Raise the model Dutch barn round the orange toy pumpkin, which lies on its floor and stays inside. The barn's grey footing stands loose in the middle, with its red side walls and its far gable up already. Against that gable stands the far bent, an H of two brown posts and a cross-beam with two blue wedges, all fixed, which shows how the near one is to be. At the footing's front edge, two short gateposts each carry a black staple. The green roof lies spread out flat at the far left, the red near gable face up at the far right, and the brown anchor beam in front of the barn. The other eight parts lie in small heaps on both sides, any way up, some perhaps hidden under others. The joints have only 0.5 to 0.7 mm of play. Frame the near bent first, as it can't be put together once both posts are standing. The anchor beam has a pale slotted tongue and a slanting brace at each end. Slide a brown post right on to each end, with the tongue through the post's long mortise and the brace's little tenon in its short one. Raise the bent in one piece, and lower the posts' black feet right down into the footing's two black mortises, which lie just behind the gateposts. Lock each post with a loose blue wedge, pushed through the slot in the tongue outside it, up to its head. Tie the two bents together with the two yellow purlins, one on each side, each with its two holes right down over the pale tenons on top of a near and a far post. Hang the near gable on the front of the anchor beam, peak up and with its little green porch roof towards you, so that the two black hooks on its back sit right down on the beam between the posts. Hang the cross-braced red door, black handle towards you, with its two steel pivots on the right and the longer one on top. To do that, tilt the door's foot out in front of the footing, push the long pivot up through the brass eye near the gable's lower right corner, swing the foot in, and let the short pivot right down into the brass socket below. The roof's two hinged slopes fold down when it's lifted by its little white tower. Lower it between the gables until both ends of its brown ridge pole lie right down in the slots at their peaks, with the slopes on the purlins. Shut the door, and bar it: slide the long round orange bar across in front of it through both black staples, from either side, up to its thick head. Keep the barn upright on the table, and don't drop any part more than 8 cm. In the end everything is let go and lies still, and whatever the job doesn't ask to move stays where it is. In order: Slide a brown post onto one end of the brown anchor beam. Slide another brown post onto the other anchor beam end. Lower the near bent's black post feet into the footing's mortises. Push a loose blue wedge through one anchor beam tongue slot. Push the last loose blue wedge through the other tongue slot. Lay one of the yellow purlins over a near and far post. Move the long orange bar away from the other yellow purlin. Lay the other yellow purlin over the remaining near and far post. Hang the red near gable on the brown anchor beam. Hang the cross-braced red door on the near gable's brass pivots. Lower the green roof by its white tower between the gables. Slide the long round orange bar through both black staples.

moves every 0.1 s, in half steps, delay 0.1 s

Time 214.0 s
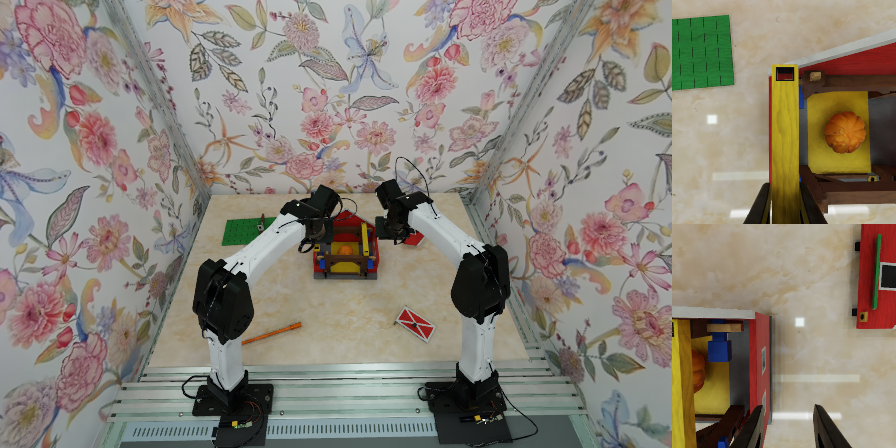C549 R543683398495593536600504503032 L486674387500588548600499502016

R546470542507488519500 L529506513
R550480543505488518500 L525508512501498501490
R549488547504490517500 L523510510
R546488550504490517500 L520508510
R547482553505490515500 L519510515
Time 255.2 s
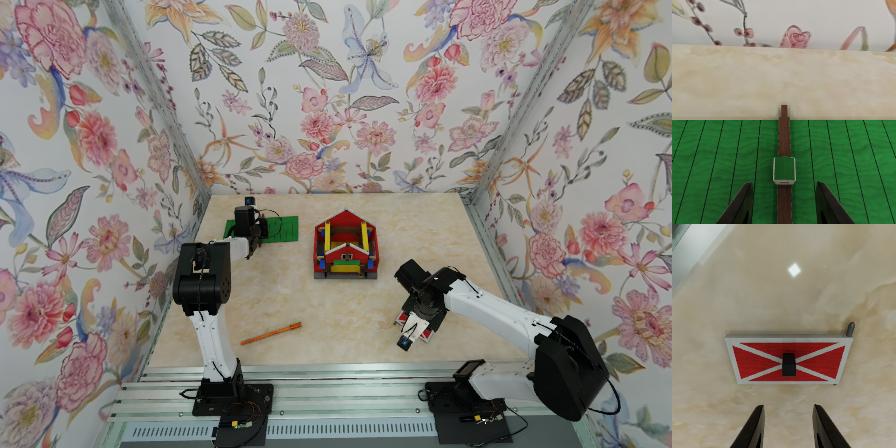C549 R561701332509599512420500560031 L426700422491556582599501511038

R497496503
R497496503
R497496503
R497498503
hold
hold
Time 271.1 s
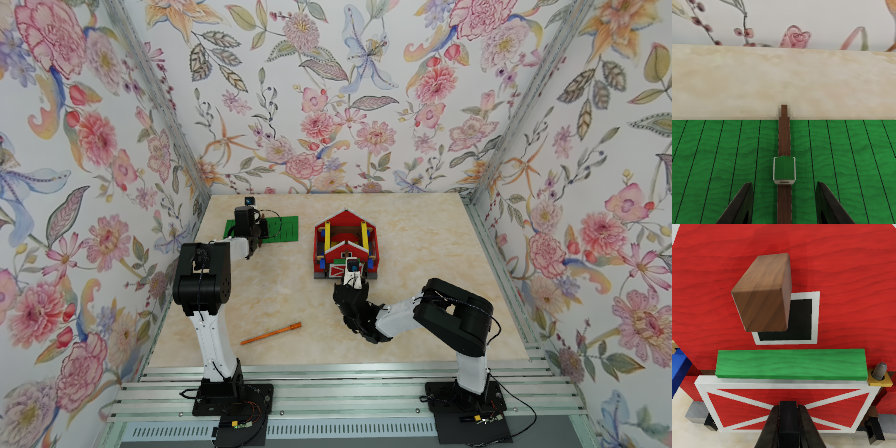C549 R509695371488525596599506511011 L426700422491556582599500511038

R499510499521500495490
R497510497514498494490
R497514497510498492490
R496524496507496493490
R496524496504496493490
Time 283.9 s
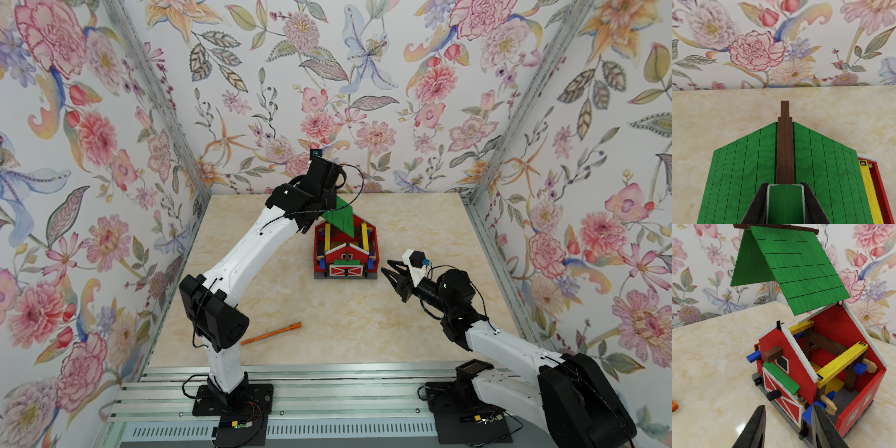C549 R535666357422508562562500578029 L488635396498558581600501502018

L551512503514490494490
L551526503511492494490
L548534506510494495490
L543534506508494497490
L539530508508492497490
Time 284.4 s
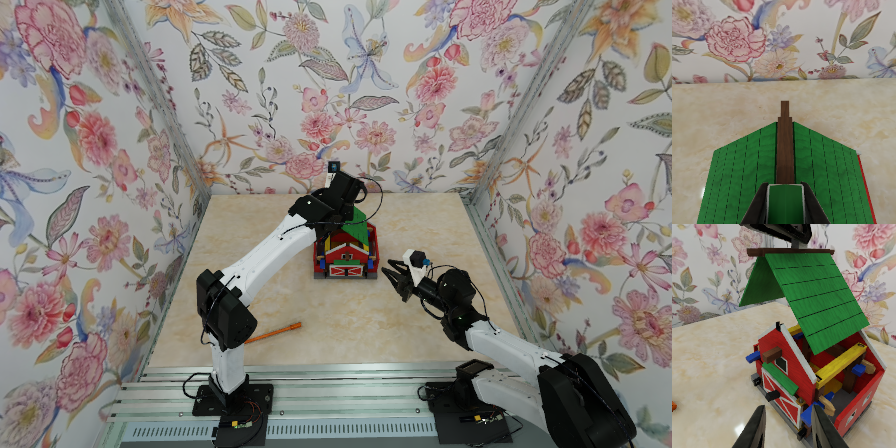C549 R535666357422508562562500579029 L499643395499558582600501501018

L533520508510492495490
L526516507510492495490
L519512506510492495490
L516508506508492497490
L513506506510492498490
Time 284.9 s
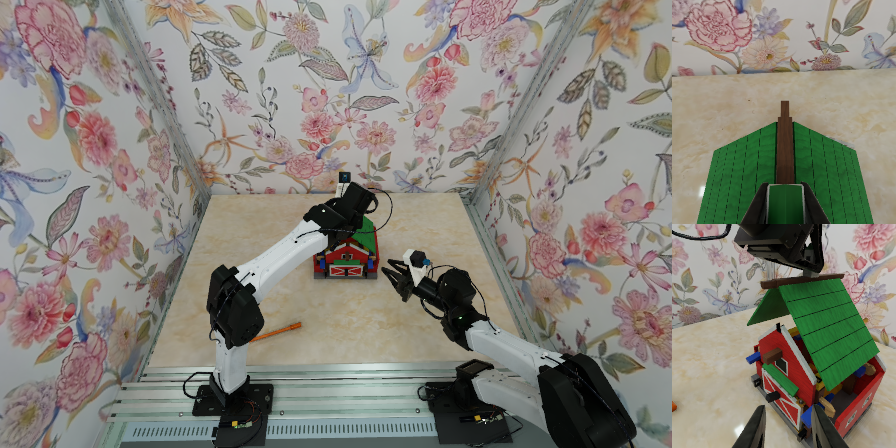C549 R535666357422508562562499579029 L505651395499559581600501500018

L512504505510492498490
L510502504510492498490
L509500505508492497490
L507500507508494497490
L506502505508494497490
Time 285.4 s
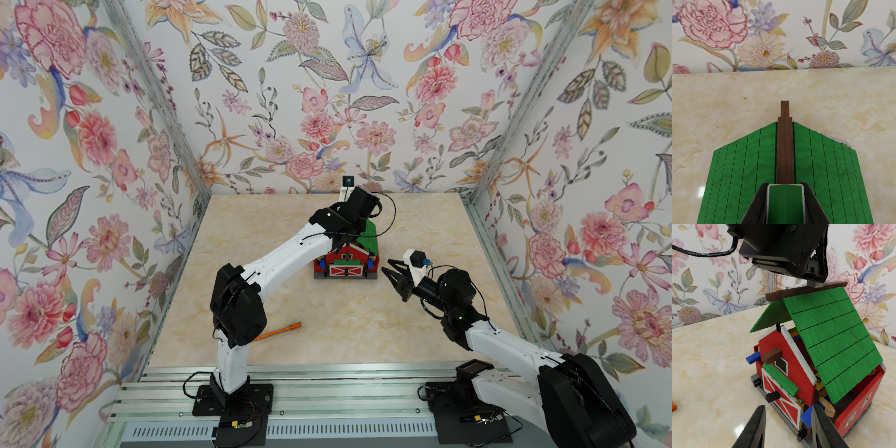C549 R535666357422508562562499579029 L507654395499558581600501501018

L504504504507494498490
L504504501507494498490
L504498501507494498490
L503494503507494498490
L503488503508494497490
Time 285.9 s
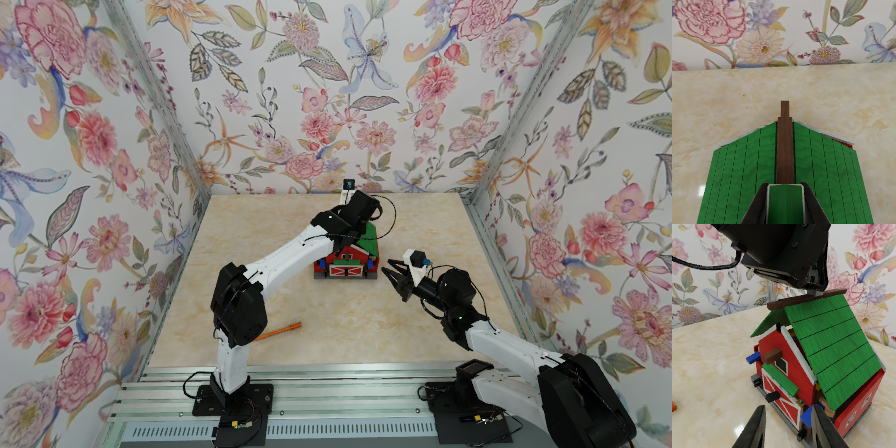C549 R535666357422508562562499579029 L508657395499559581600501500018

L502488504508494497490
L502488504508494497490
L502490504507494498490
L501490501507494498490
L500494500506496500490
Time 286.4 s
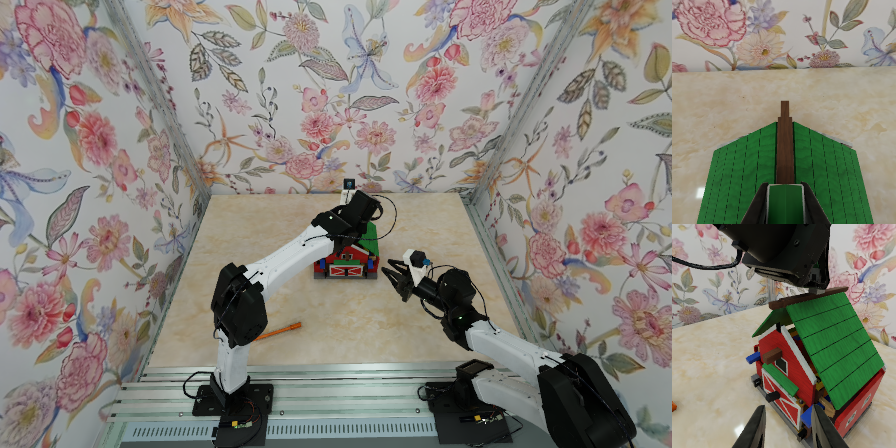C549 R535666357422508562562499579029 L508656395498557582600501502018

L499496501
hold
hold
hold
hold
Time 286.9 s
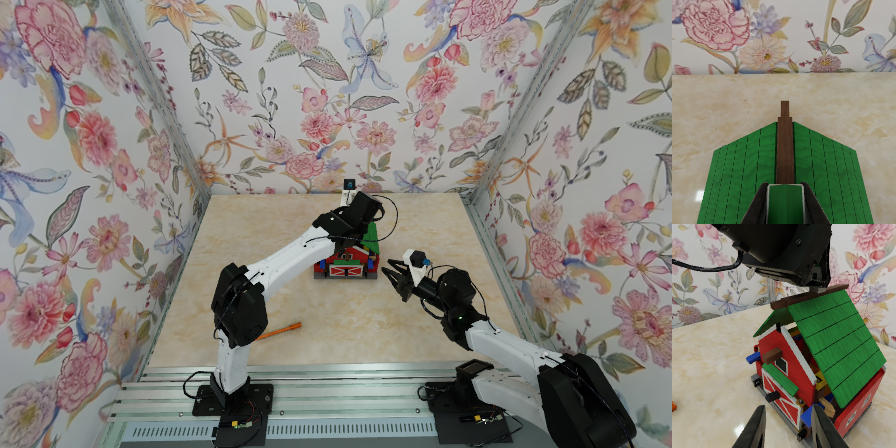C549 R535666357422508562562499579029 L508655395497555583600500503018

hold
L501502501
L504504501
L504508501
L504512501499502499490
L504516501
L503518500
L503516500
L503514500
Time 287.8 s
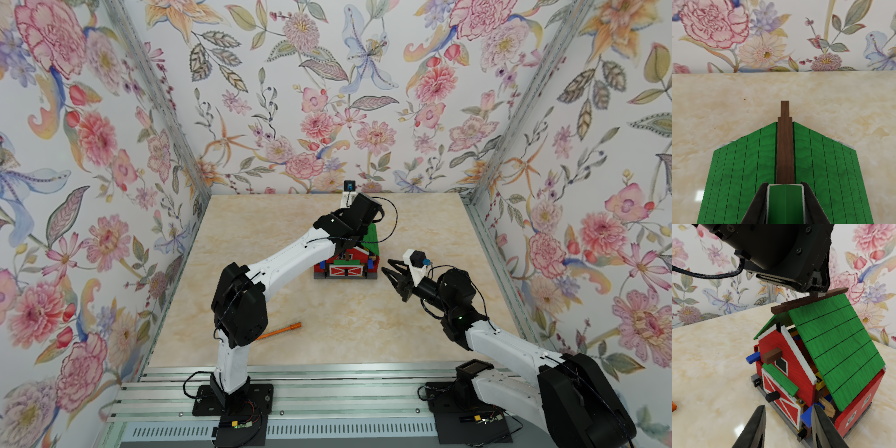C549 R535666357422508562562499579029 L508657395497556583600501503018

L503512500
L501510499
L501506499
hold
L503494500
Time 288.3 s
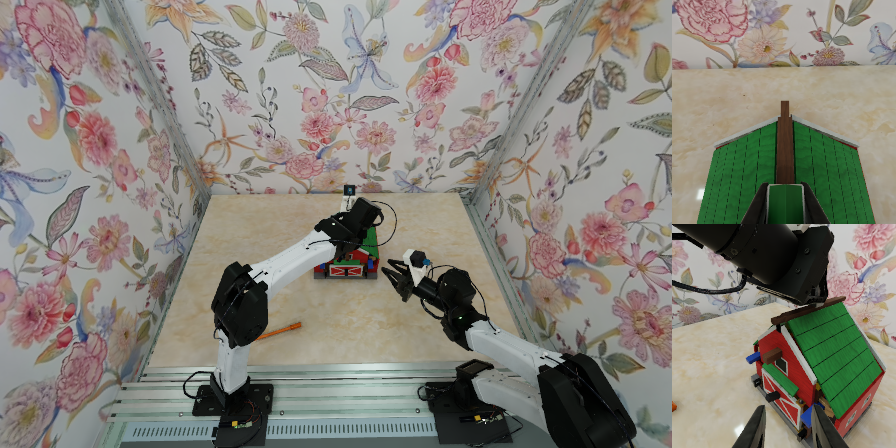C549 R535666357422508562562499579029 L508661395497556583600501503018

L501492499
L501494499
L501494499
L501494499
L501494499
L501494499
L501494499
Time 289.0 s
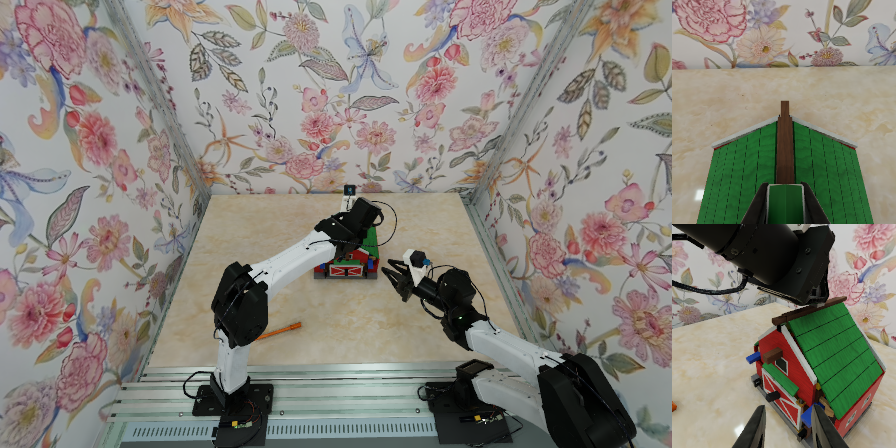C549 R535666357422508562562499579029 L509661395497556583600501503018

L501494499
L501494499
L500494497
L500494497
L500494497
L499494499
L499496499
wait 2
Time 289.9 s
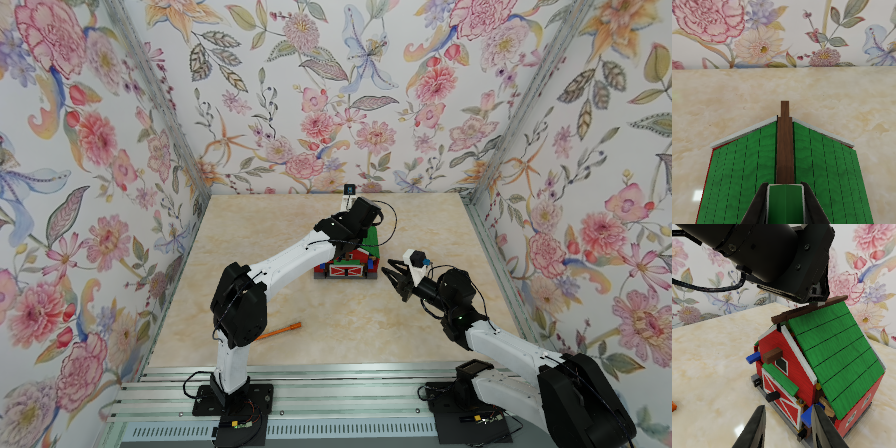C549 R535666357422508562562499579029 L509660395499556583600500502018

hold
hold
L494500503
L490498505501496501490
L493498505
L494498503
L494498503
L494498503
L494498503
L494498503
L494498503
L494498503
L494498503
L497498503
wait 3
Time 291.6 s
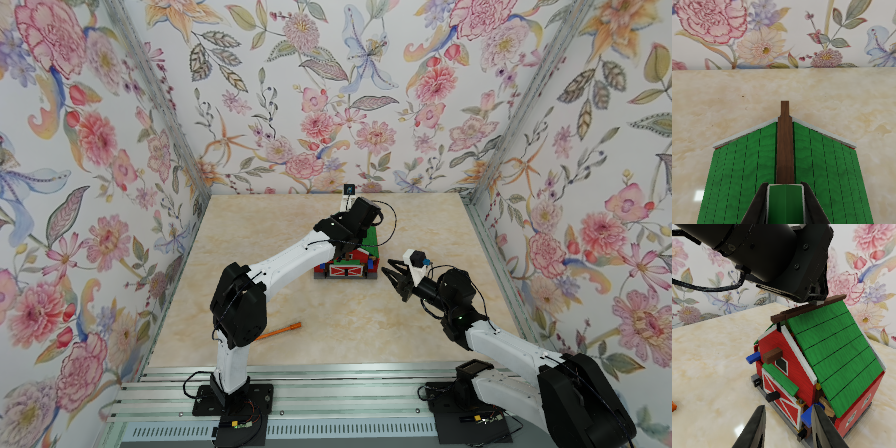C549 R535666357422508562562499579029 L508660395497556583600500503018

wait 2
L501502501
L501504501499500501490
L503508503
L506512503
L507514504497502500490
L507518504
L507522504
L507526504499502499490
L506530503
L503536500
L501532499
L503524500
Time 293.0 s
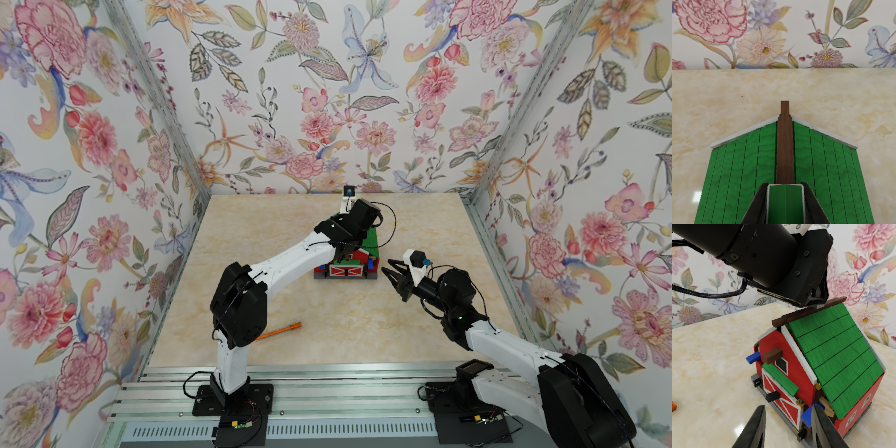C549 R535666357422508562562499579030 L508662395498555583600500503018

L503518500
L501518499
L501520499
L501518499
L503516497
